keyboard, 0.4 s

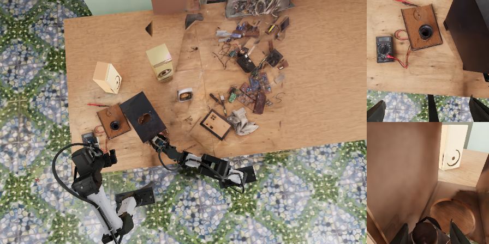R -175 1196 143, -78 11 62, 62 -1 79, 44. L -372 989 42, -9 88 47, 98 -1 20, 92. Camera 1307, 0 98 19, 100 0 0

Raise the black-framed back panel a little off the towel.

R> d22 r13 s16 L> d67 f11 w17 i3 q3 l6
